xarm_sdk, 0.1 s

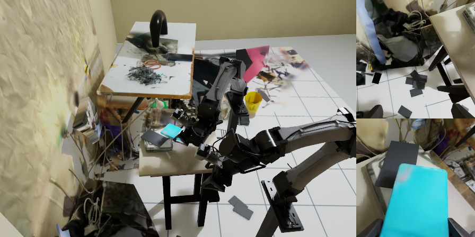R 356 -21 87, 63 -44 -64, -53 -84 6, 72. L 293 271 171, 64 -24 -73, -36 -93 0, 79. Camera 440 771 882, -7 -75 -66, -100 10 0
right.set_servo_cartesian([356.2, -21.2, 87.1, 174.9, -49.7, -28.4])
right.set_gripper_position(663)
left.set_servo_cartesian([292.6, 271.2, 171.5, -179.7, -43.0, -21.2])
left.set_gripper_position(731)

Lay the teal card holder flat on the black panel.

right.set_servo_cartesian([383.2, -15.3, 85.6, 177.3, -52.8, -32.2])
right.set_gripper_position(499)
left.set_servo_cartesian([284.4, 269.3, 176.4, -180.7, -43.7, -21.5])
left.set_gripper_position(744)
